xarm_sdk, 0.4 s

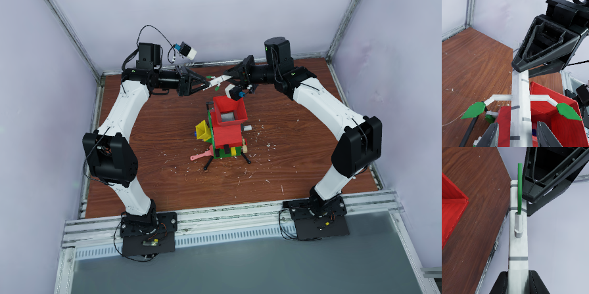R 390 -21 305, 42 82 -39, 34 25 90, 16. L 374 63 302, 11 -94 -33, -89 -24 39, 33. Camera -199 45 936, 46 -2 -89, -9 -100 -2
right.set_servo_cartesian([390.3, -21.0, 305.4, 113.3, -10.2, 148.8])
right.set_gripper_position(154)
left.set_servo_cartesian([374.2, 63.3, 302.3, 130.6, -59.4, -29.7])
left.set_gripper_position(316)

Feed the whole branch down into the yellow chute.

right.set_gripper_position(0)
left.set_servo_cartesian([368.2, 80.8, 308.0, 129.8, -59.4, -29.4])
left.set_gripper_position(321)
